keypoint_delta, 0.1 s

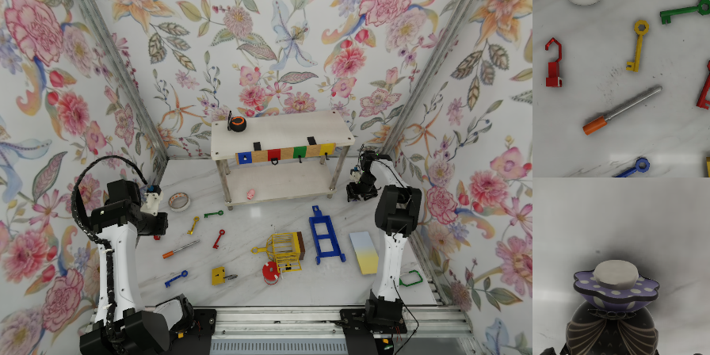R 398 851 574, 0 100 -1, 100 1 8, 71. L -344 656 345, 1 91 40, 100 -1 0, 28. Camera 878, -1 77 64, 100 1 0

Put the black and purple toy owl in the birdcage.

R500500500505500506496499505 L500500500504500500495500500
